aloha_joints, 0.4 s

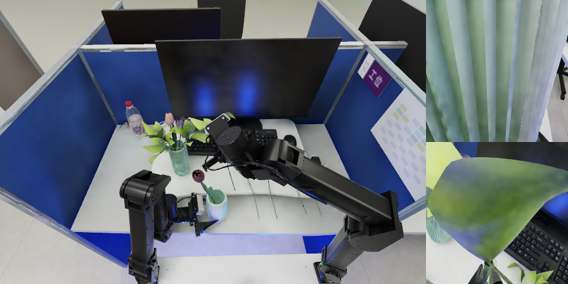R joints 65 97 114 -52 37 7, 291 50 373, 80 34 -49, 49 -84 23, 4. L joints -16 116 10 89 62 18, 204 73 55, 15 -98 -14, -99 -15 0, 72. Camera -114 72 854, 64 0 -77, -2 -100 -2
[-0.282, 2.031, 0.167, 1.553, 1.079, 0.314, 0.82, 1.138, 1.688, 1.987, -0.909, 0.651, 0.115, 0.04]

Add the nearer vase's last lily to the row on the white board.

[-0.282, 2.031, 0.167, 1.553, 1.079, 0.314, 0.74, 1.009, 1.783, 2.081, -1.098, 0.464, 0.252, 0.00]
